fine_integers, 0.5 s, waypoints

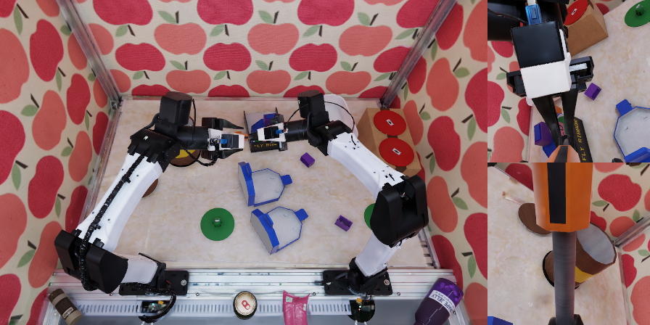R 357 10 274, 7 94 -34, 82 14 55, 9. L 299 56 345, 27 -87 -41, -79 4 -61, 53. Camera -141 50 963, 51 -1 -86, 0 -100 1
35733,955,27355,-10963,-19530,-14230,935,29925,5560,34483,13136,-20400,15076,5272

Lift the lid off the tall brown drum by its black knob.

35734,955,27357,-10962,-19531,-14231,0,30895,4033,33996,13645,-20369,15045,5208
